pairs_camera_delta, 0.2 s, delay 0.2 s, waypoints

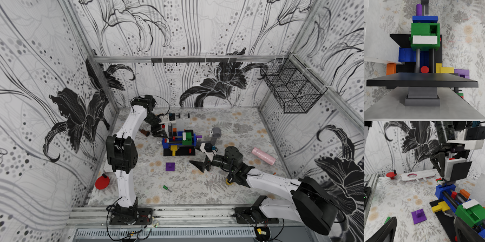R 64 167 759, -92 -17 34, 35 -72 60, 80. L -93 54 882, 53 53 66, 3 77 -64, 80. Camera 895, -1 -64 -77

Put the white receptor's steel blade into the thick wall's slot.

R: position x=+0 y=+0 z=+0 rotation rx=-0.5 ry=+0.2 rz=+0.3 grip=+1 | L: position x=-8 y=+4 z=-1 rotation rx=-0.5 ry=-1.8 rz=+1.5 grip=-41
